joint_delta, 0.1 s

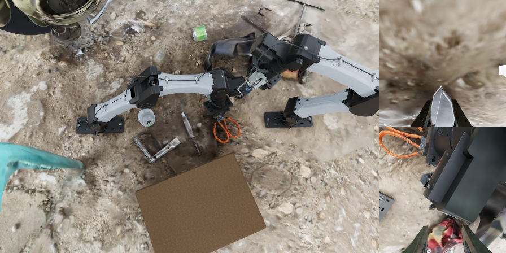R joints 64 63 71 -79 0 -67, 92 -208 213, 13 29 -95, 73 62 29, 43. L joints -83 145 128 -70 14 -106, 26 -101 14, -23 -8 -97, 40 -92 -2, 26. Camera -297 23 1026, 26 0 -96, -3 -100 -1

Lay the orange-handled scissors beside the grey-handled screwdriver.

R500500500500500500501 L498508515487500498522
